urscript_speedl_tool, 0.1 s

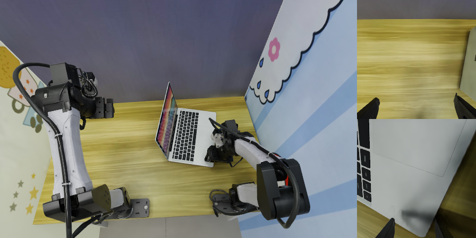R 131 845 318, -39 92 7, 92 38 9, 45. L -290 556 387, -1 88 47, 100 -2 6, 92. Camera 867, -2 84 54, 100 2 0

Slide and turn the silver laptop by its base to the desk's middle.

speedl(in_tool([0.000, 0.000, 0.000, 0.00, -0.02, 0.00]), a=5) # right
rq_move(130) # right
speedl(in_tool([0.000, 0.000, 0.000, 0.00, 0.00, 0.00]), a=5) # left
rq_move(0) # left
